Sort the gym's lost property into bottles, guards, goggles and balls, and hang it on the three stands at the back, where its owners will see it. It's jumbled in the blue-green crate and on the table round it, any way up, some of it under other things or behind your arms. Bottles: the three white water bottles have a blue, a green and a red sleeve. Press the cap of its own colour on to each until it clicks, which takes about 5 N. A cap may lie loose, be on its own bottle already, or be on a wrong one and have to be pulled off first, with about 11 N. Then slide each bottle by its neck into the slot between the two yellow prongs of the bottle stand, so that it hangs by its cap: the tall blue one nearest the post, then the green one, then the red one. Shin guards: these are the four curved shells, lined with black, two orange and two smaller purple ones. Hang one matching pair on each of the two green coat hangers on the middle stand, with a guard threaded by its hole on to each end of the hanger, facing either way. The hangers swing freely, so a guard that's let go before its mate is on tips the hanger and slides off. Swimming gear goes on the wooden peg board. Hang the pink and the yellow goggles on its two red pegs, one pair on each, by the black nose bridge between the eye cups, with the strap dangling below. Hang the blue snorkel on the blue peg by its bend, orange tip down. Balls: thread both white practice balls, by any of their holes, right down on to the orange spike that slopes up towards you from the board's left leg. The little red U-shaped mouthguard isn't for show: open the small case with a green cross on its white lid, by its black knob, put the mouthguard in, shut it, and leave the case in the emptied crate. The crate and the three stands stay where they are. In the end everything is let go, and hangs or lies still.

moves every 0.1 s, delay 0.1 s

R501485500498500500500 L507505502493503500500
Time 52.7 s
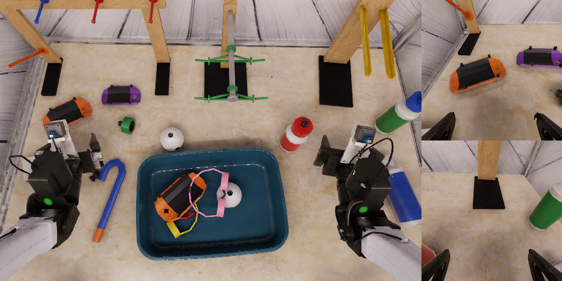C570 R585666308522542588597491479093 L413669312478545586597511519094

R502471501497499500500 L515510505486506499500
R504462499493497500500 L521511505480508499500
R504459497491496499500 L525510503478510499500
R505474487483494499500 L524513494474510499500
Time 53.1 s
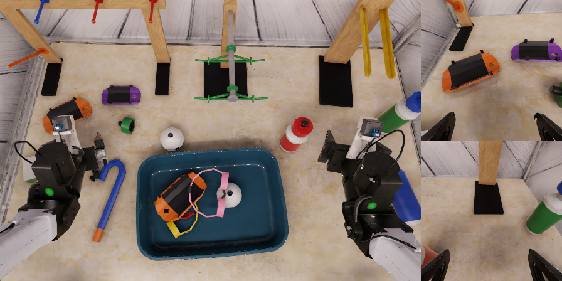C570 R585656309521543588598491480093 L417670314482555582598513514094

R504490477477492500500 L523515486471510499500
R502495468474491501500 L523511479470510499485
R500494461473491502500 L523507475470510499485
R497489455475490504500 L522504468470510499478
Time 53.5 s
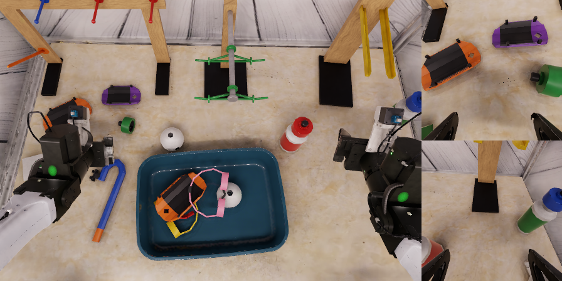C570 R588648305517556581599489486093 L424672312490573568599513501083

R495487451476490505500 L520501464471509499486
R494493458481492504500 L514501468477507500492
R491493456482492505500 L512497467478506500485
R490492453482492505500 L511493467479506500485
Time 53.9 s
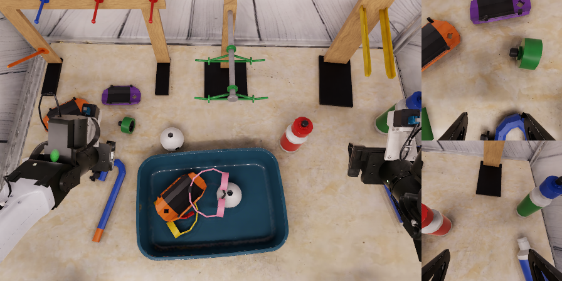C570 R588643295509570570600492495093 L429672305495587550599512490062

R492487454484493505500 L512488470481506500492
R490481453487494506500 L512486467481506499493
R488483450487494507500 L511485463479506499493
R487485448486494507500 L510484461479506500500
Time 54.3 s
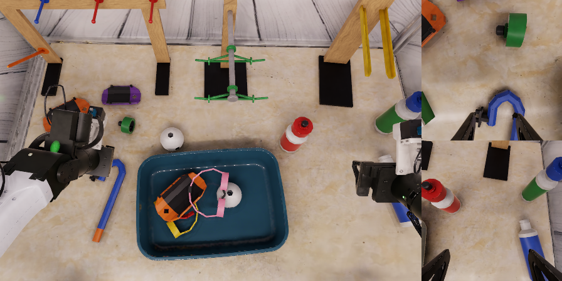C570 R586638284503579561600496500093 L432668299497594535598510484046

R489490461489495505500 L510482457478506500500
R491495474492496504500 L509484455478506500500
R493500484495497503500 L507485455478505500500
R495499489497498502500 L504489465483504500500
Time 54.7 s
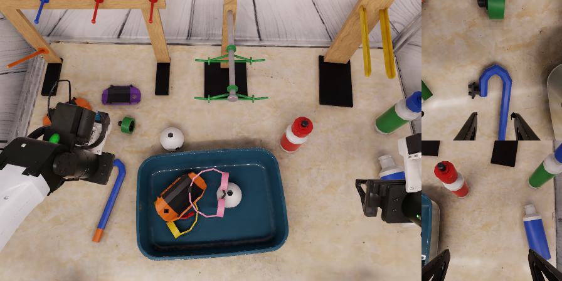C570 R584635275497584554600501503093 L435663290498598519597506478044

R497497493 L502499473487503500500
R497496494 L501508478490503500500
R498495496 L502512482491502500500
R499495498 L502515483492502500500
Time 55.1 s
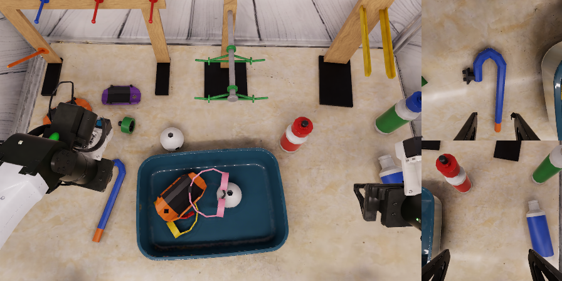C570 R583636273496585552600503504093 L436662284499599510597504475044

R500497499 L502514485493502500500
L501512487494502500500
L501511489495502500500
L502511490495502500500
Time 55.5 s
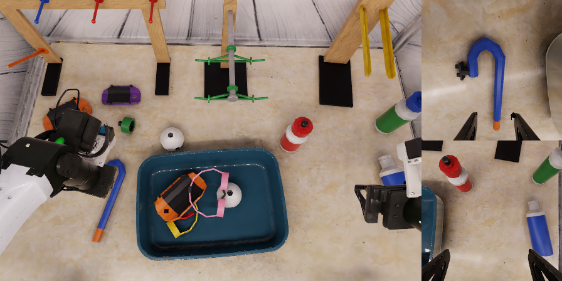C570 R583635273495585553600503505093 L436666281498600505597503474044

L502511490495502500500
L502508492496502500500
L501505493496501500500
L501503494497501500500
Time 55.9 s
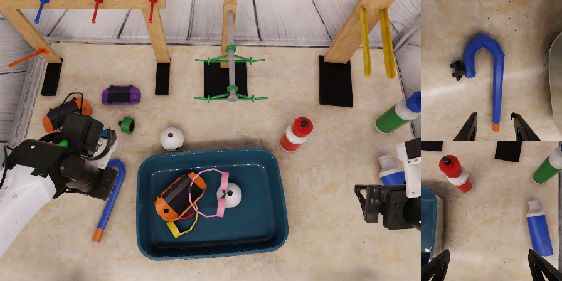C570 R583635273495585553600503505093 L436668280498600504596502474044

L501503494497501500500
L501502494497501500500
L501502493496501500500
L500502493497501500500
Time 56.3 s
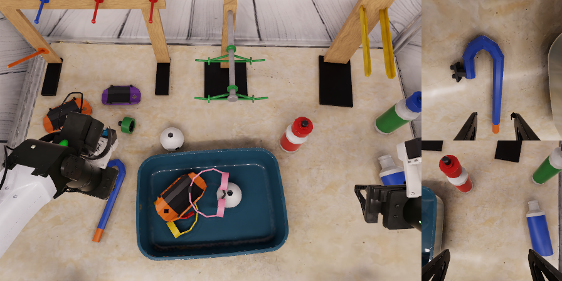C570 R583635273495585553600503505093 L437668281499600504596502474044

L500502494497501501500
L499501494
L499500496
L499500497
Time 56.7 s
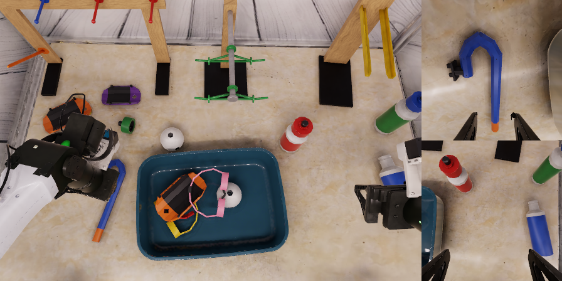C570 R583635273495585553600503505093 L437668279499600502596502473044

hold
hold
hold
hold
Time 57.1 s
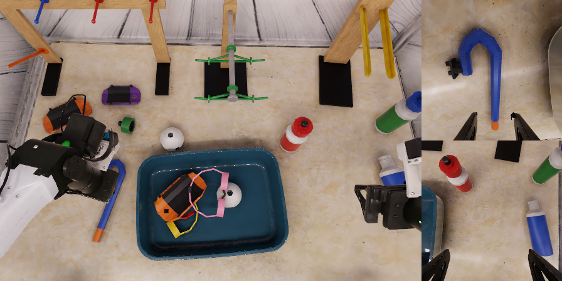C570 R583635273495585553600503505093 L437668279499600501596502473044

L499514501500500499500
L499524501500500498500
L499531502
L501521507503500497500
L502515512505500497500
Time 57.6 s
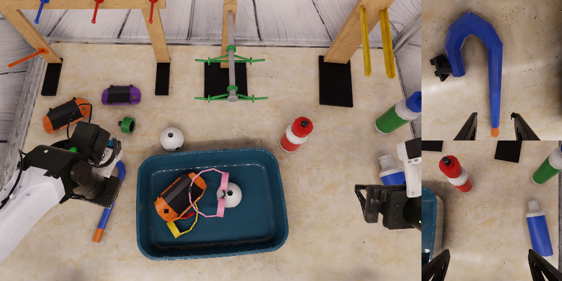C570 R583635273495585553600503505093 L436676275498600497596501472044

L502513513506500497500
L501514511505500498500
L501514509504499498500
L501511510504499498500
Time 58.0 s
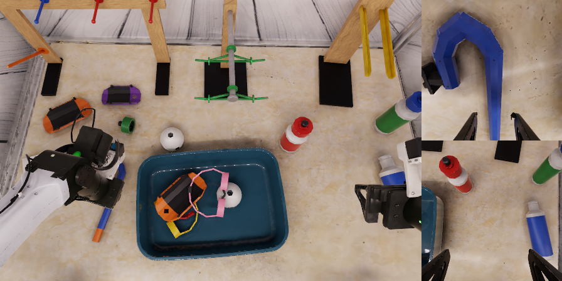C570 R583635273495585553600503505093 L437680276499600499596501471044

L501510510504499498500
L501509509503499498500
L500509508503499498500
L500508508503499498500
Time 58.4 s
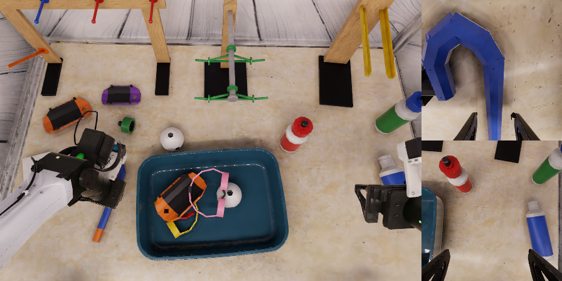C570 R583635273495585553600503505093 L437684277499600499596500471044

L500505507503499498500
L500503507503499498500
L500501507
L500501506
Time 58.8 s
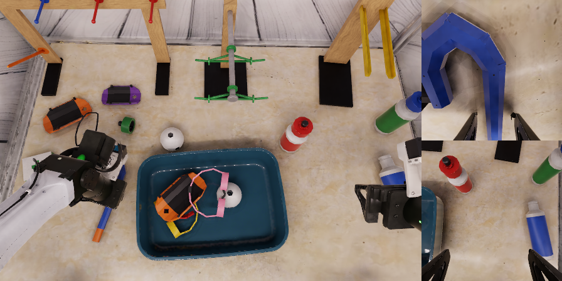C570 R583635273495585553600503505093 L437685277500600500596500471044

L500500506
L500500506
L500500505
L500500504
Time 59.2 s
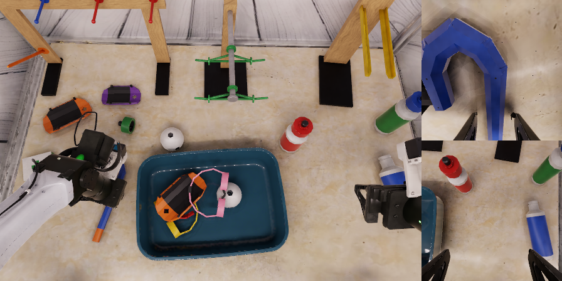C570 R583635273495585553600503505093 L437685278501600501596500472044

L500500502
hold
hold
hold
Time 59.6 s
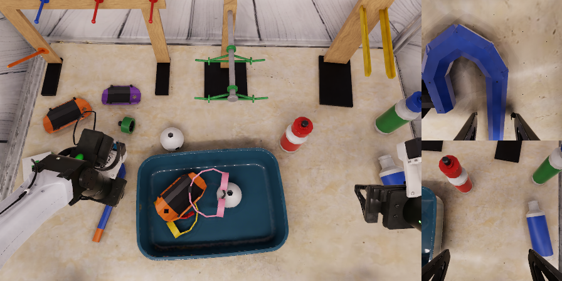C570 R583635273495585553600503505093 L437685278501600502596499472044

L500500500499500501463
L500500500499500501463
L500500500500500501482
L500499500500500501491
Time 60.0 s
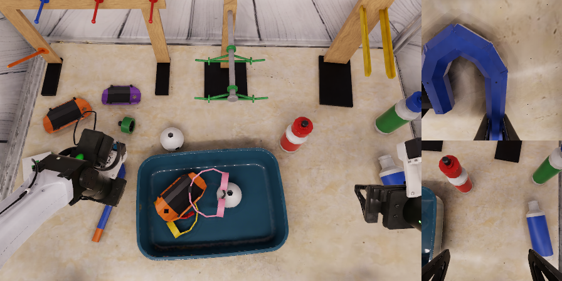C570 R583635273495585553600503505093 L437686278501600502596499472016

L500499500500500501491
L500499500500500500491
L501490500
L501480500
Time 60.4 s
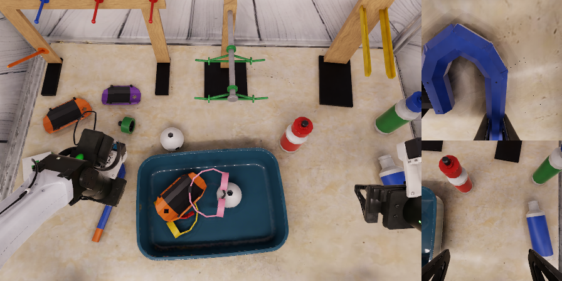C570 R583635273495585553600503505093 L437685278501600502596499472016

L501468501
L501458501
L500464500
L500476497
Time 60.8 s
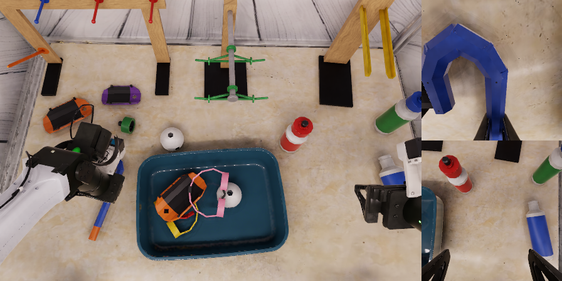C570 R583635273495585553600503505093 L437679280501600501596499472016

L499488494
L499492495
L500492498
L500492499
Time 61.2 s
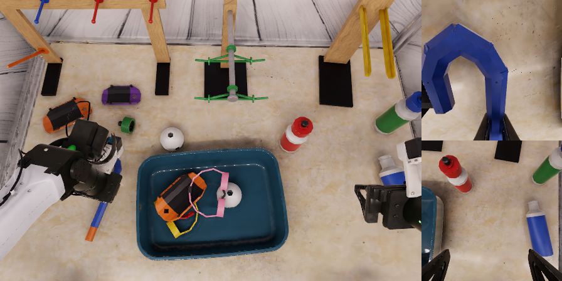C570 R583635273495585553600503505093 L437676279501600500596499472016

L500493501
L500494502
L501497502
hold
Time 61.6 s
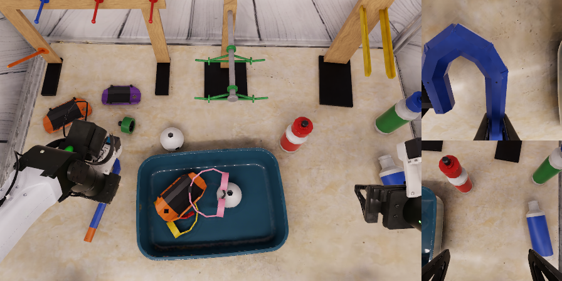C570 R583635273495585553600503505093 L437674278501600501596499472016

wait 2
L498483512505499500490
L495468522510497500490
L493466534516496499490
L490472540520495499490
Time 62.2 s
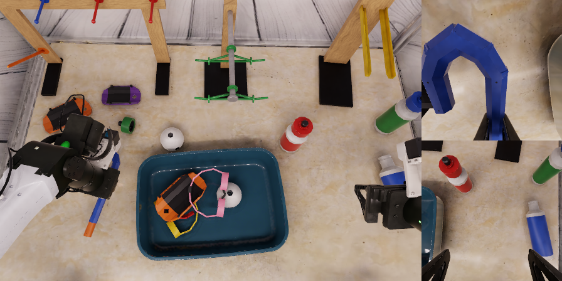C570 R583635273495585553600503505093 L437669283503600507596500472016

L489487530515495500490
L489492535517496500490
L488491543521496499490
L489492539519497499490
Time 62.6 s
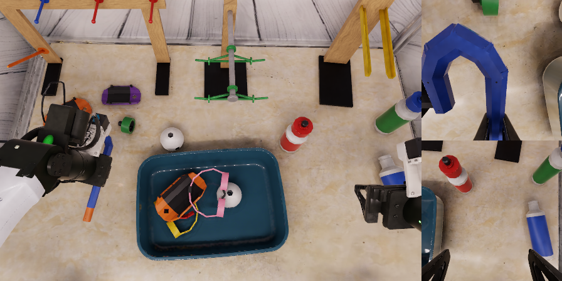C570 R583635273495585553600503505093 L435663291504598521597501477016

L488490542521498499490
L488490543523499500490
L490492536520500500490
L488488540522501500490
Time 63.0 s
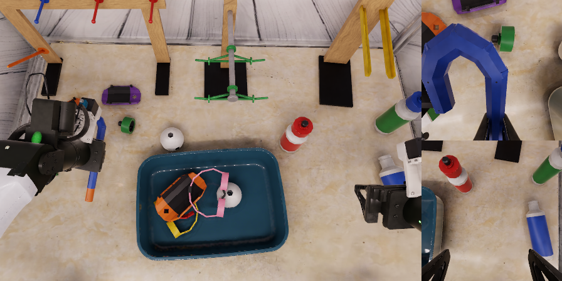C570 R583635273495585553600503505093 L432661302504592538598503481016

L486484544524501500490
L488486538521502500490
L487485540523502500490
L487483543526503501490
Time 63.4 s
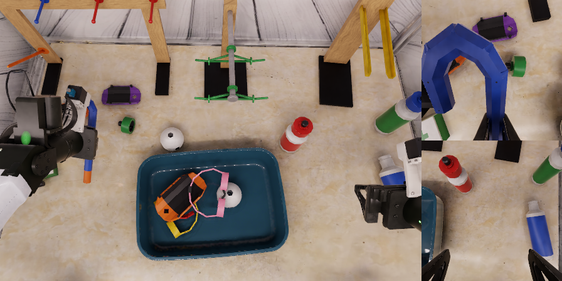C570 R583635273495585553600503505093 L428658311504584554599505484016

L490487535521503501490
L487484537524502501490
L485482540526502501490
L480481541529501501490
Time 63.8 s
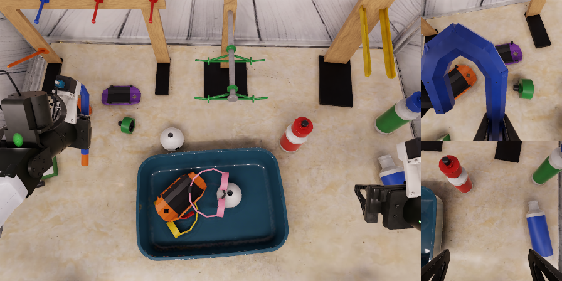C570 R583635273495585553600503505093 L424654320505573568599508485016

L477479542531501502490
L477476540532501503490
L477474537533500503490
L477470534534500504490
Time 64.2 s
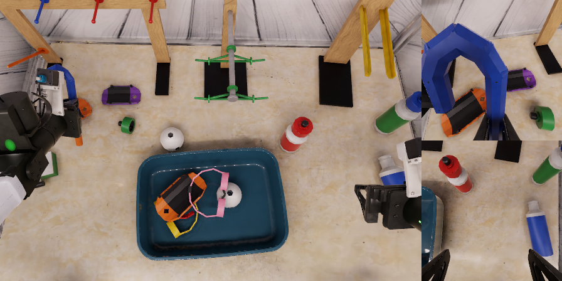C570 R583635273495585553600503505093 L417650329503555583599510490016

L477467531534499504490
L482471531529500504490
L489476529522500503490
L494482525517501503490
